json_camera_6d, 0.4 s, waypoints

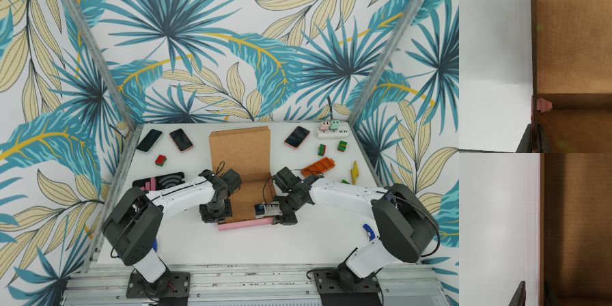R 164 249 840, -35 64 69, -15 -76 63, 16. L -43 244 829, 2 62 78, 99 -12 7, 5. Camera 859, -2 -62 -78
{"right": {"position": [0.164, 0.249, 0.840], "rotation": [-0.925, -0.122, -0.359, -0.145, -0.760, 0.634], "gripper": 0.016}, "left": {"position": [-0.043, 0.244, 0.829], "rotation": [-0.133, -0.772, 0.621, 0.991, -0.116, 0.068], "gripper": 0.005}}

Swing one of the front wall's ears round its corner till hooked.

{"right": {"position": [0.162, 0.236, 0.822], "rotation": [-0.924, -0.128, -0.360, -0.142, -0.759, 0.635], "gripper": 0.016}, "left": {"position": [-0.045, 0.248, 0.832], "rotation": [-0.140, -0.772, 0.619, 0.990, -0.122, 0.073], "gripper": 0.000}}
